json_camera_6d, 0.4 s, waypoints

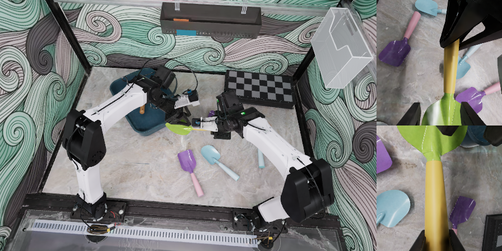R 98 9 846, -31 12 94, 4 -99 14, 24. L -2 -26 837, 69 47 56, -2 78 -63, 45. Camera 893, 1 -50 -87
{"right": {"position": [0.098, 0.009, 0.846], "rotation": [-0.950, -0.081, -0.302, 0.041, -0.990, 0.136], "gripper": 0.024}, "left": {"position": [-0.002, -0.026, 0.837], "rotation": [0.726, -0.422, -0.543, -0.017, 0.778, -0.628], "gripper": 0.045}}

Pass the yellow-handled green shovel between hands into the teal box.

{"right": {"position": [0.098, 0.005, 0.849], "rotation": [-0.952, -0.081, -0.295, 0.042, -0.990, 0.134], "gripper": 0.000}, "left": {"position": [0.004, -0.027, 0.815], "rotation": [0.688, -0.416, -0.594, -0.061, 0.783, -0.619], "gripper": 0.046}}
